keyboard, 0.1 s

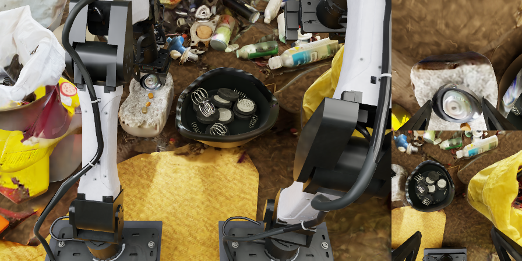R 217 393 522, 1 88 47, 100 -1 1, 92. L -118 667 701, 3 100 8, 98 -1 -21, 65. Camera 754, 0 79 62, 100 -1 0

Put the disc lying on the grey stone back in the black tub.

L> d1 r4 w3 i1 x15
